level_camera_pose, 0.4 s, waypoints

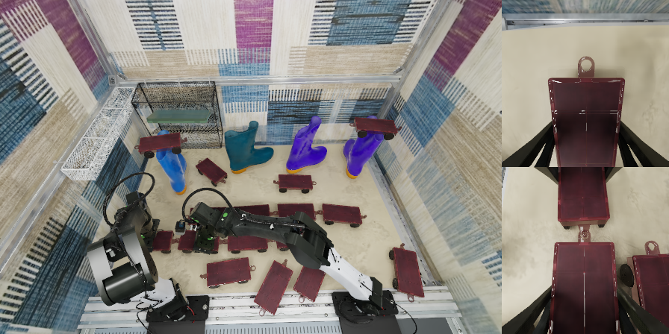R -217 836 324, -59 80 1, 2 0 100, 75. L -403 838 323, -24 97 0, -2 -1 100, 75. Camera 879, -1 78 63, 100 2 0
R446709331441580501502500600075 L399710331476597500498499600075

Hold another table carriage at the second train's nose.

R446710330441581501502500600064 L399710331476597500498499600064
